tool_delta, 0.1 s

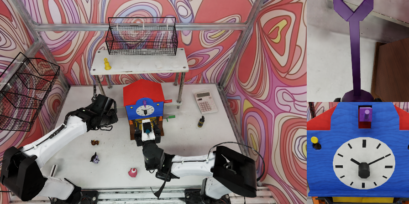R -37 637 385, -17 1 99, 99 0 17, 61. L -221 703 460, 5 84 55, 94 -23 26, 29. Camera 873, 0 78 63, 100 1 0

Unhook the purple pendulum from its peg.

R505503498497502501501 L475481569511459516471
